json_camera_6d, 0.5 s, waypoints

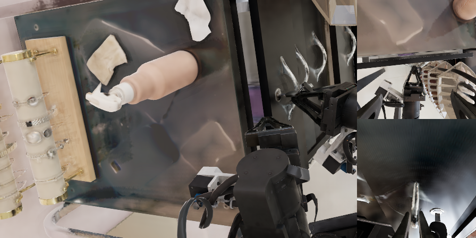R 211 -36 849, -74 -24 63, -68 28 -68, 11. L 135 46 711, 8 -49 87, -21 -86 -47, 91. Camera 1543, -53 32 -79
{"right": {"position": [0.211, -0.036, 0.849], "rotation": [0.019, 0.929, 0.369, -0.675, 0.284, -0.681], "gripper": 0.011}, "left": {"position": [0.135, 0.046, 0.711], "rotation": [-0.975, 0.143, 0.169, -0.207, -0.858, -0.470], "gripper": 0.091}}

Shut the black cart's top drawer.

{"right": {"position": [0.183, -0.037, 0.868], "rotation": [0.001, 0.928, 0.371, -0.660, 0.279, -0.697], "gripper": 0.000}, "left": {"position": [0.135, 0.046, 0.711], "rotation": [-0.975, 0.143, 0.169, -0.207, -0.859, -0.469], "gripper": 0.092}}
